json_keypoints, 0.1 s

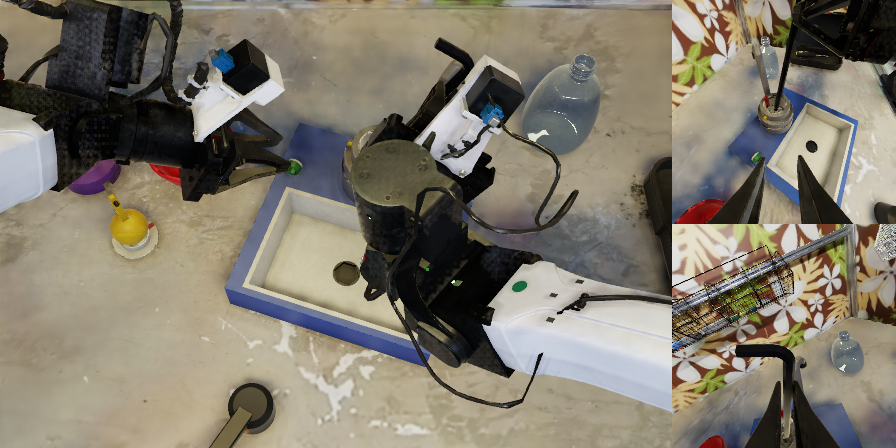R 388 -99 228, 96 -28 -8, -29 -88 -39, 11. L 377 60 161, 18 -84 -51, -98 -22 1, 31. Camera 4 0 696, 48 0 -88, 0 -100 0
{"right": {"points": [273.6, -65.6, 238.1, 393.0, -85.3, 234.3, 383.9, -112.7, 222.2]}, "left": {"points": [354.6, 161.0, 222.8, 351.7, 54.7, 161.6, 401.8, 66.1, 161.0]}}

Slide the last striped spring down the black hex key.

{"right": {"points": [271.9, -79.6, 262.9, 389.7, -103.6, 256.1, 384.0, -121.2, 248.4]}, "left": {"points": [329.0, 192.8, 234.3, 332.8, 93.8, 161.8, 381.5, 110.9, 159.4]}}
